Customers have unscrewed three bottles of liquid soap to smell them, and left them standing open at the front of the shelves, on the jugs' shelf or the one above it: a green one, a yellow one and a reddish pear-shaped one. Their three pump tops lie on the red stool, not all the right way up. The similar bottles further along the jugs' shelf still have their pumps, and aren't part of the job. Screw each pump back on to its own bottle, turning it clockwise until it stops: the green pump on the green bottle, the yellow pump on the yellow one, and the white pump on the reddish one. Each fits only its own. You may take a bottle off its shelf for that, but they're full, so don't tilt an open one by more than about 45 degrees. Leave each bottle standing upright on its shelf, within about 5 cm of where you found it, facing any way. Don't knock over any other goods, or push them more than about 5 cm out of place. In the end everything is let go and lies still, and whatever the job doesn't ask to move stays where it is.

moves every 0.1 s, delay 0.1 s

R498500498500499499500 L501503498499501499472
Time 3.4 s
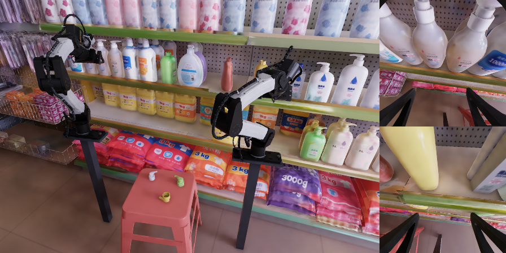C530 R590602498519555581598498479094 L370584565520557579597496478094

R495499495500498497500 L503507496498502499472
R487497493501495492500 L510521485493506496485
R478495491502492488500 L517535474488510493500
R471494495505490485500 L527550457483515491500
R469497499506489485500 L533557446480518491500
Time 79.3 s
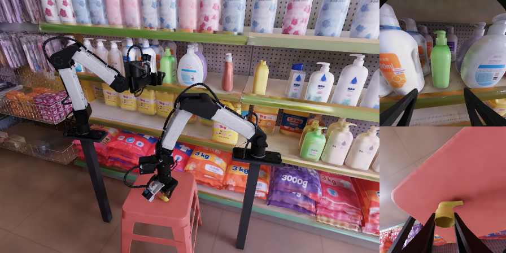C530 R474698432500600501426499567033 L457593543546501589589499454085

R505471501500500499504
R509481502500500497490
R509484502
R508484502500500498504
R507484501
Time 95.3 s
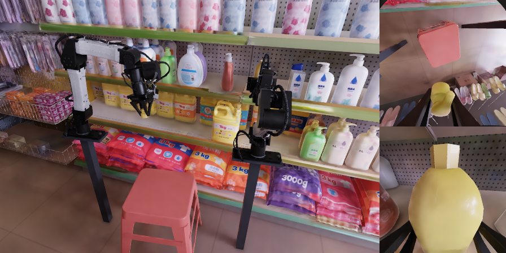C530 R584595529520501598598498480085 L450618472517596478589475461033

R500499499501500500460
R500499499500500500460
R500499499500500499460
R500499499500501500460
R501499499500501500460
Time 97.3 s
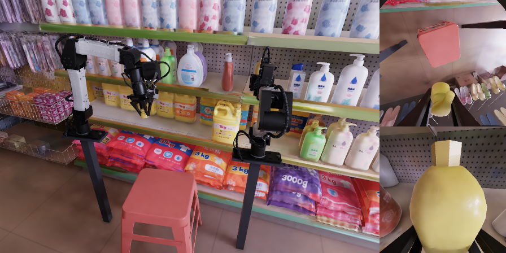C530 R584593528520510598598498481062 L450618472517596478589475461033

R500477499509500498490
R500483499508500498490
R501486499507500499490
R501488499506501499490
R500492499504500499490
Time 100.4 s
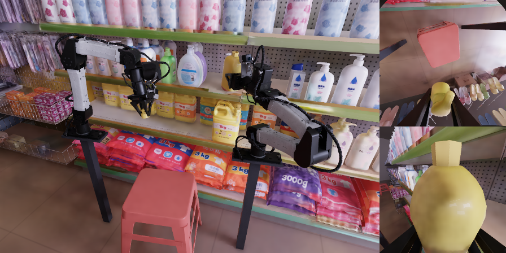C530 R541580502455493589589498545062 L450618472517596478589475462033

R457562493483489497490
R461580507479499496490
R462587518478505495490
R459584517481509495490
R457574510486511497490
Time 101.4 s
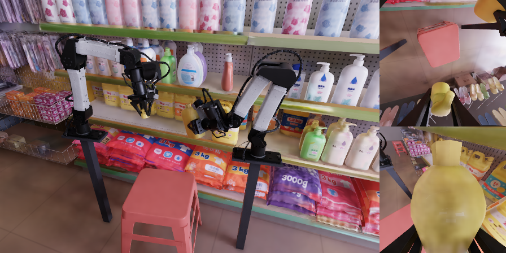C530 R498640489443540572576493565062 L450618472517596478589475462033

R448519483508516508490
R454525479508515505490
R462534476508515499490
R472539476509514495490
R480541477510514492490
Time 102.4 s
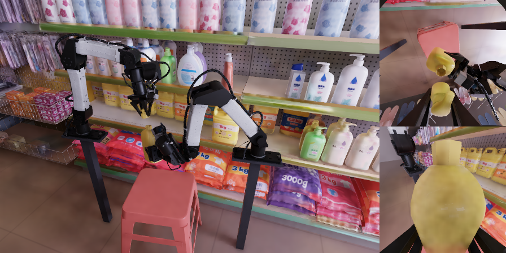C530 R452653464438523575578504563062 L450618472517596478589475462033

R513522505504507492490
R517523506504507490490
R518523507504507490490
R519523507504507490490
R519522507505507490490
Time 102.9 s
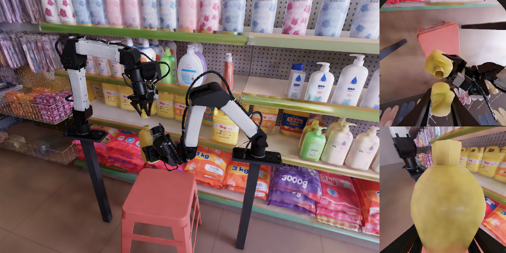C530 R450653463438522575578507562062 L450618472517596478589475462033

R519523507505507489490
R519523507505507489490
R518521507504506490490
R516516507504505491490
R513511506504504492490
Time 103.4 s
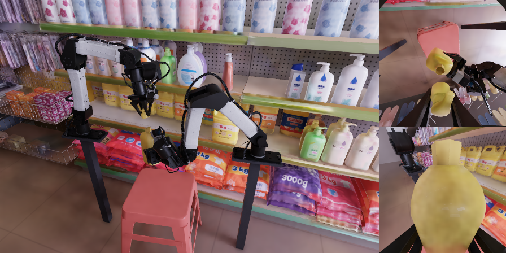C530 R451656464440523577579505561062 L450618472517596478589475462033

R511509505503503492490
R509509503502502493490
R507508502501501494490
R505505501501500496490
R503503500
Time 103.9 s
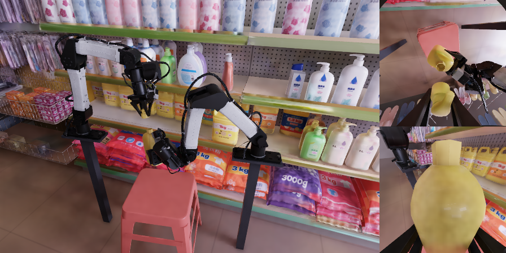C530 R454658465444524579582499558062 L450618472517596478589475462033

R502501500
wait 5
L501504501
L503509502
L506519504500501499490
L510526505
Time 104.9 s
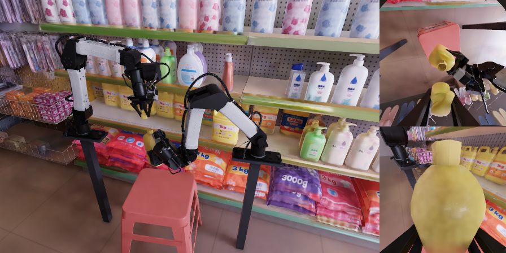C530 R454659465444524579581497558062 L450620473516596478590476463033

L512529504500503498490
L515527501500504497490
L514520498499504496490
L512514496499503496490
L509508497499502496490
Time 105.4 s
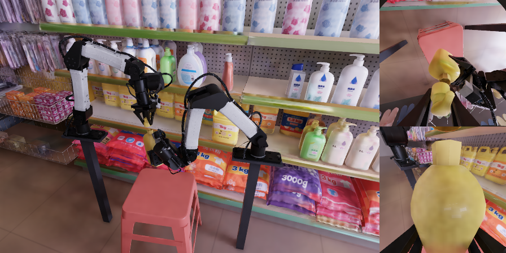C530 R454659465444524579581497558062 L452631474515596478590477463033

L507504497500502497490
L505502498500502497490
L504501498
L503501498
L503500498
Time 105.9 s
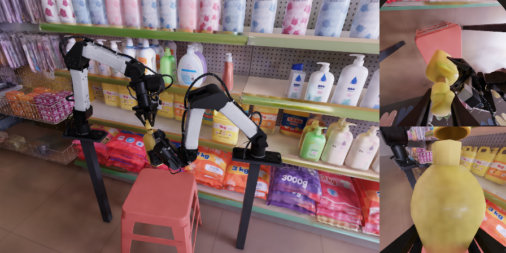C530 R454659465444524579581497558062 L453632474517596477589475463033

L502500498
L502501498
L501503497
L500505497
L499508495
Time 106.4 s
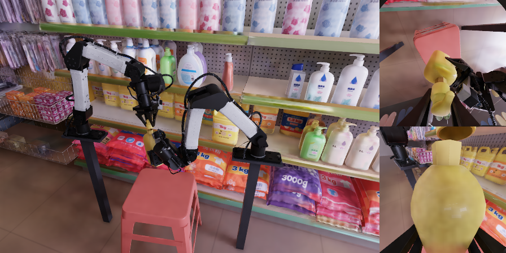C530 R454659465444524579581497558062 L454632474519596477589474462033

L498510494
L500511494
L501513495
R499498500 L502513498
R499498500 L502512500
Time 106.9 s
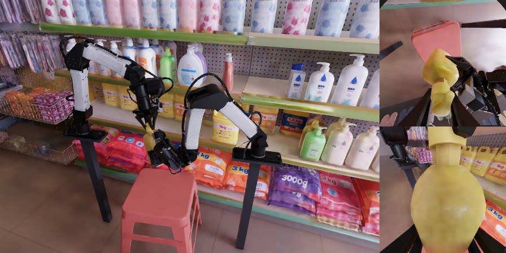C530 R455659465444525579581497558062 L454636472518595476588473460033

R498498500 L502507501
R498498500 L501504501
R499498500 L501503502
R499499500 L501502502
R499499500 L500502502
R499498500 L500502502
R499499500 L500502502
L500501502
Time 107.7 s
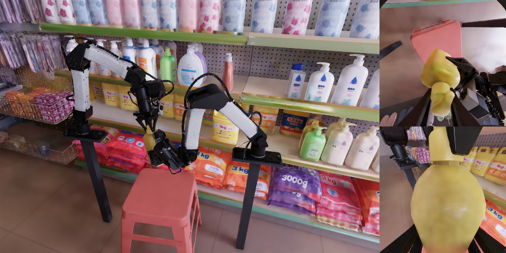C530 R455659465444525579581497558062 L454638471518595475588473461033

R499499500 L500501502
L500501502
L500501502
L500501502
L500500502
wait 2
L500501502501503500508
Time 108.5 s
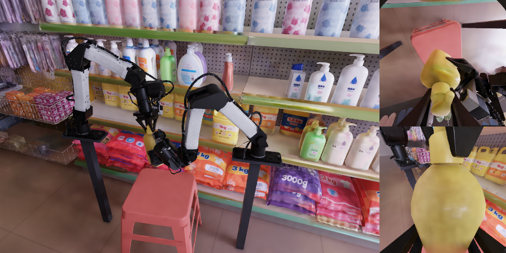C530 R455659465444524579581497558062 L454638471518595476588473461033

L500502501502507499500
L501502501503514498500
L501503500504522496500
L501503500506534494500
L501502499507544491500
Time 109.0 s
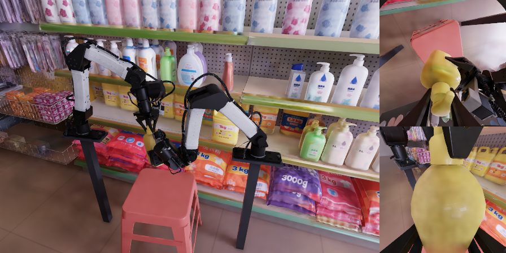C530 R455659465444524579581497558062 L454638471518595476582472451033

L501501499509553490500
L501500499510559488500
L501500499510562488500
L501499499510564488500
L501499499510562488500
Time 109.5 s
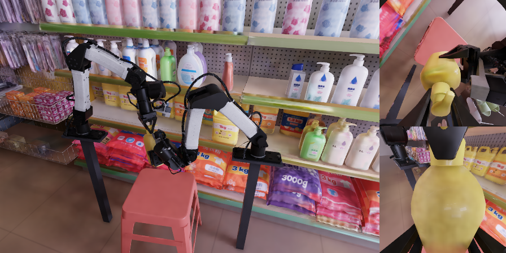C530 R455659465444525579581497558062 L454639472515596475535471411033

R499498500 L501499498509559489500
R499498500 L501498498508554490500
R499498500 L501498498508550491500
L501498498507547491500
L501498498507546491500
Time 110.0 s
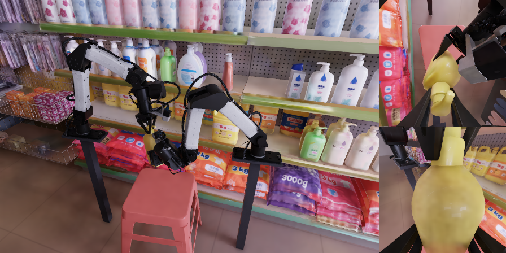C530 R455659465444525579581497558062 L453639472512596476474480406033

L501498497506540492500
R499499499 L501498497505537493500
R498499498 L501498496503528495508
R498499498 L501498495501522497500
R498499498 L501497495500516498528
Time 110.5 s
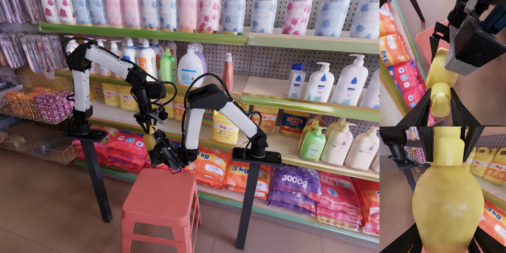C530 R455659466445524580582496557062 L454639473511597478444488418034

R498499498 L501497495500512498527
R499500498 L501495494499509498515
R500502499 L502493493497506498500
R500503499 L502493493497504499500
R500503500 L502493493496502499500
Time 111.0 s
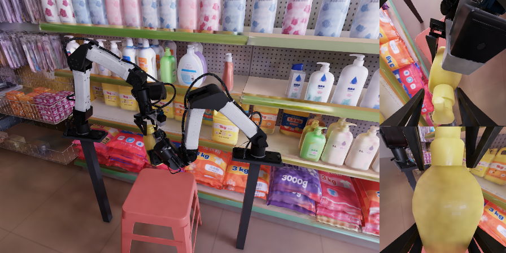C530 R454658465444523580582498558062 L454640474510598481435492425060

R500502500 L500489495496501500500
R501502500 L497487497497501501500
R501503500 L494474502
R502502501 L492462506
R502502501 L490459508
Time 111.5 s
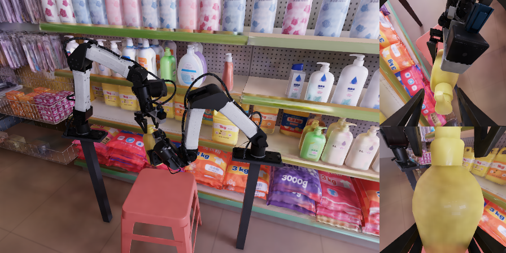C530 R454658465444524579581498558062 L455636473510597479432491427060

R501502501 L488460508
R501502501 L488472508
L489483506
L491490504
L494492504
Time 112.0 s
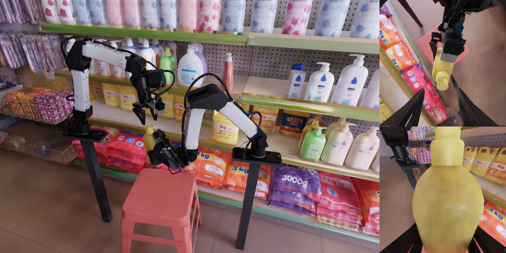C530 R454658465444524579581497558062 L454627474509597479432491428060

L496491503498497499500
L497491503499497498500
L498494501
L499498500
L499503500
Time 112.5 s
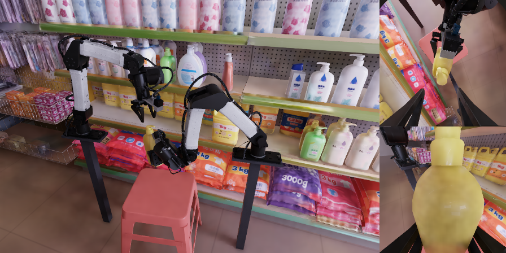C530 R454659465444524579581497558062 L453624475511597478432491427060

L499504500
L499504500
L499504500
L499504500
L499504500
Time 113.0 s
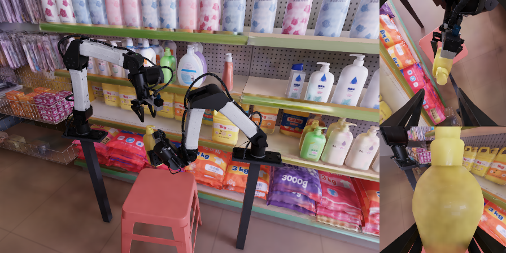C530 R454659465444524579581497558062 L453624475512597478433491426060

L499504500
L500503500
L501502500
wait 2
L499501501
L497501501
L489499504
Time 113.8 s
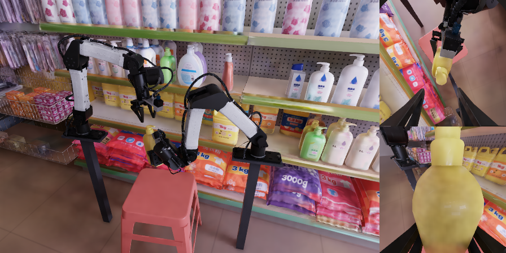C530 R454659465444524579581497558062 L452624475511597478434490426060

L482495507
R501498501 L474489510
R502496503 L471482512499501497500
R508487512498500501490 L472483511499502497500
R513478520497500502490 L474487509
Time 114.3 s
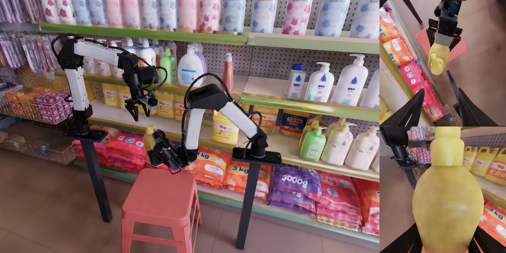C530 R454659465444525579581497558062 L444624478511597478435490425060

R526460533496500504490 L481493505
R534445542495501506490 L486495503
R541435544496500508490 L491495501
R544433540497498508490 L494495501
R548437532499495507490 L495495501
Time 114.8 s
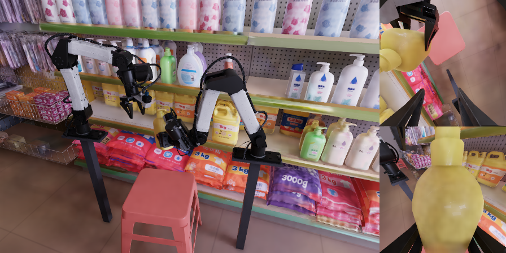C530 R466641480446526580583506555062 L439622480510597478434490425060

R551442526501493505490 L495495501
R554445521504492504490 L495495501
R554445517506491504490 L496495500
R556444510509490503490 L496495500
R555443504510490502490 L498497500
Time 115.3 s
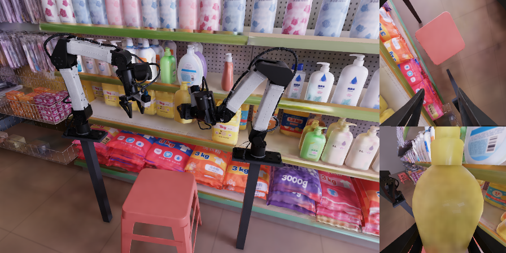C530 R492614494445516582583517553062 L439621480511597478434490426061

R555444496513489500490
R555447491515489497490
R551454490517489493490
R545460490517489489490
R530473494515490485490
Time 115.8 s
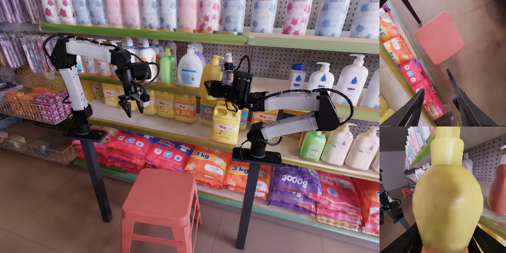C530 R523586497448495585584517552062 L438621480510597477433490427061

R519476494513488485490
R504485493509486487490
R494490491506485490490
R486493488504484494490
R483491488504485497490
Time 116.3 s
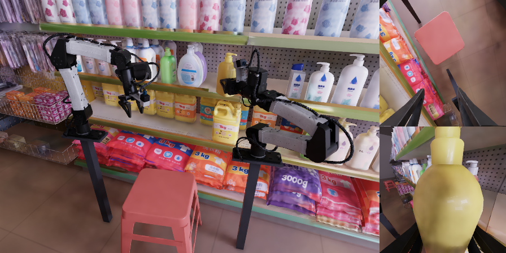C530 R538588502454502589589501546062 L438621480510597477433490427061

R485482489506488500490
R488475491509490502490
R488470491511490504490
R488466492512491505490
R489465492512491505490
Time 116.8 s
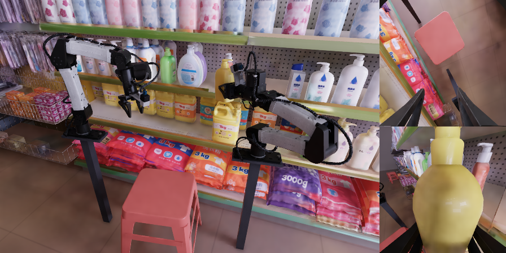C530 R536593501450511586586500550062 L438621480510597477433490427061

R489465492512491505490
R490466493512492506490
R491467494511493506490
R494470496510495506490
R497474497509497506490
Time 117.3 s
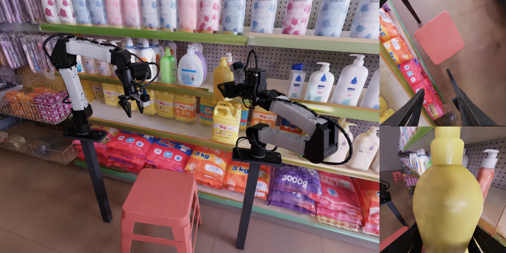C530 R534591499445508583583498556062 L438621480510597477433490427061

R499479499508499506490
R500485500505500504490
R500491501503501503490
R500494501502501502490
R501494501502501502490
